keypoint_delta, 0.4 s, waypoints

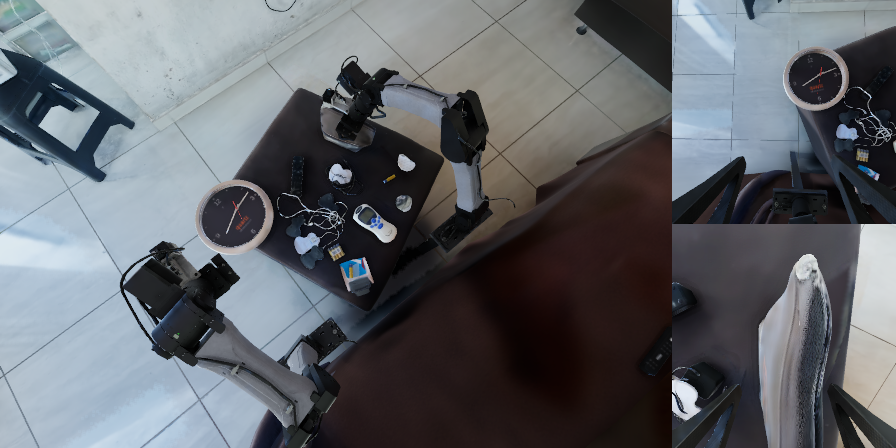R 38 885 565, -29 95 13, 44 1 90, 92. L -286 666 48, -29 90 34, 76 1 64, 92. Camera 963, 0 97 25, 100 0 0

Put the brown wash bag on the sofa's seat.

R500500500503500507496500492
